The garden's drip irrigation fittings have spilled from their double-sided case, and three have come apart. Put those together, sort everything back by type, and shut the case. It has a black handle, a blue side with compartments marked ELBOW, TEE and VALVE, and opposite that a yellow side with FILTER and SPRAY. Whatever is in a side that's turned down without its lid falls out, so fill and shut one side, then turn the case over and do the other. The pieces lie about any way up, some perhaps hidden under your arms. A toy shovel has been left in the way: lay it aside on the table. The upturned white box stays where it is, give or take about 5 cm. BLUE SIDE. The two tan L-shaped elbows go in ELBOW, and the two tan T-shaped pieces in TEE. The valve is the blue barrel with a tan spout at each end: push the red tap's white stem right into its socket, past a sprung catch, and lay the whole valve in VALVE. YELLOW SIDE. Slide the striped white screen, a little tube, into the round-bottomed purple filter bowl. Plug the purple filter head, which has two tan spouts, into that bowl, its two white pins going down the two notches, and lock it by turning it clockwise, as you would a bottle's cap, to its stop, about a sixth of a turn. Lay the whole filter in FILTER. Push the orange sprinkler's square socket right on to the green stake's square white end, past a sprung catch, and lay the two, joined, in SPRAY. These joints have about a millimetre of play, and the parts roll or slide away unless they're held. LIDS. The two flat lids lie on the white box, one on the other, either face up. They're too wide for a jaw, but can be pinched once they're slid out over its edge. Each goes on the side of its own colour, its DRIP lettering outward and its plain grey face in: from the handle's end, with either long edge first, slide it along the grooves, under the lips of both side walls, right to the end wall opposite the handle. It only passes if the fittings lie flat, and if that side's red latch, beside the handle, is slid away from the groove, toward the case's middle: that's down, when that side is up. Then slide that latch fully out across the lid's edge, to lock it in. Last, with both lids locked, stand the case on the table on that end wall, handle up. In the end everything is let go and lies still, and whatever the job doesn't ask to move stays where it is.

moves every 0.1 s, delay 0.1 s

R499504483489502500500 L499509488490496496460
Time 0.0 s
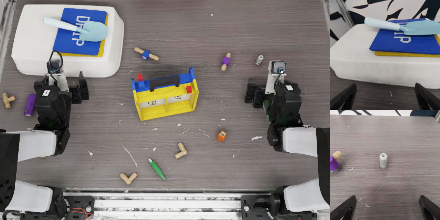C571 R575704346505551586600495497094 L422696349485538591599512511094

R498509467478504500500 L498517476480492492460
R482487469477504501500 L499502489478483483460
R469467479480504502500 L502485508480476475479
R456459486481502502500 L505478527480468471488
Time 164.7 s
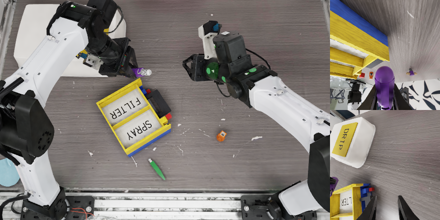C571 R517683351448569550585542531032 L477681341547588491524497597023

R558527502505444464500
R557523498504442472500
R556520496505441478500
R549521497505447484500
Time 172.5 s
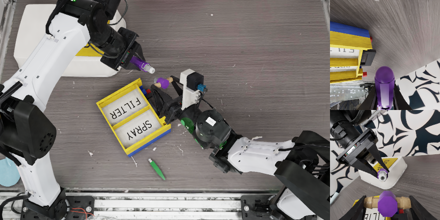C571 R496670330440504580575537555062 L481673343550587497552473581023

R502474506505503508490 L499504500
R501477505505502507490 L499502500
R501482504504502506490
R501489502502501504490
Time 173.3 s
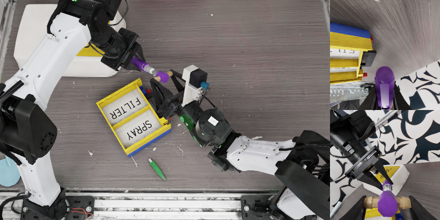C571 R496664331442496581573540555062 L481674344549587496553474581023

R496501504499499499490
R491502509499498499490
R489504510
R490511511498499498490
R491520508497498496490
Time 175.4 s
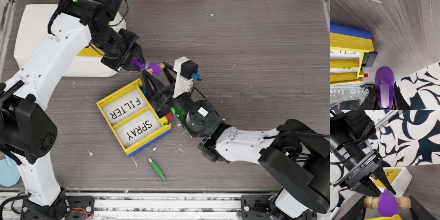C571 R491664337442494581572541555062 L481675343548587496553475581023

R499509500498499497490
R499509499498499497490
R499509499498499498490
R499509499498499498490
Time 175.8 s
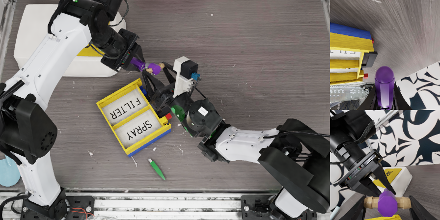C571 R491664337441494581572541556062 L481675343548587496553475581023

R499508499498500498490 L501498500
R500508499498500498490 L501498500
R500507499 L501498501
R500507500 L501498501
R500507500 L502498500
R500507500 L502498500
R503506497 L501498501
R505504494 L501497501
R510504489 L501497501
R514503485498500498490 L502497501
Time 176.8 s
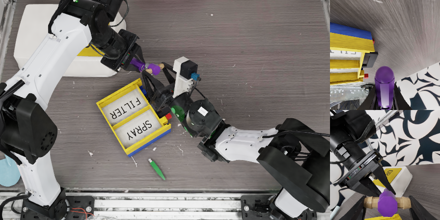C571 R491664337441494581572541556062 L481675343548588495553475581023

R516503484498500498490 L501497502
R515503484498500498490 L498498504
R511504487498500498490 L496498507503498501490
R509505489498500498490 L497498508504498501490
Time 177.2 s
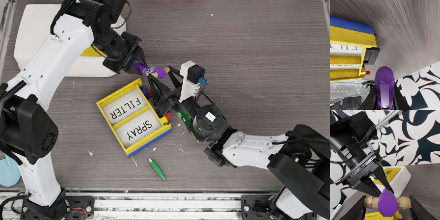C571 R495663333441494581572542556062 L482675341549587492554477581023

R506506491498499497490 L497498508504498500490
R503501493 L500498504
R501480496504499505490 L501499495
R500470497507500509490 L500500492
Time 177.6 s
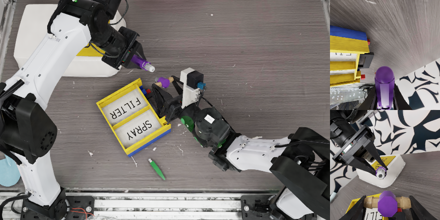C571 R497673331441507580576539553062 L482675345550586498552471580023

R500467498508500510490 L499500492498501502490
R501466498508501510490 L498502493497501502490
R501466498508501510490 L498503493497501502490
R501468499507501509490 L499503494498501502490
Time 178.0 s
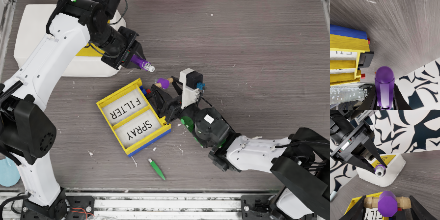C571 R496672331440507580575539553062 L482674345550587498552472581023

R501475500506501507490 L500503497
R501485501504501505490 L500502498
R501493502502501503490 L499502499
R501497502 L499502500
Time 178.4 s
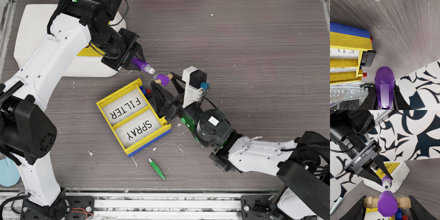C571 R496666330440498580572541556062 L482674343549587497552473581023

hold
R500502501
R500503501
R500503501
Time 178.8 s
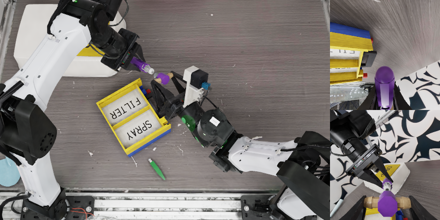C571 R496665330440497580572541556062 L481674343549587496553474581023

R500503501
R499502501
R499502501
R499502501
R499502501
R499502501
R499502500
R499502500
R500502501
R495501506501500499490
R490500511502500499490
R488501511
R490501508
R493501505
